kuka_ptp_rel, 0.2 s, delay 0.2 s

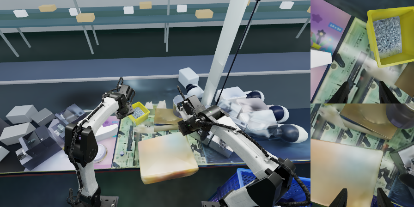R joints 34 86 90 -65 3 6, 301 -115 243, 41 22 -88, 46 -89 -1, 40. L joints -16 110 101 -60 -11 -46, 438 217 171, 40 9 -91, 50 -86 13, 41. Camera -129 -4 849, 70 5 -71, 5 -100 -2

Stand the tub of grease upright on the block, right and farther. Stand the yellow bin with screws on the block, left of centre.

R: PTP_REL {A1 -4.96, A2 10.86, A3 13.13, A4 -2.55, A5 -3.84, A6 -5.69}
R: GRIP(39.6)
L: PTP_REL {A1 0.69, A2 6.26, A3 6.90, A4 -3.50, A5 0.50, A6 0.46}
L: GRIP(42.1)
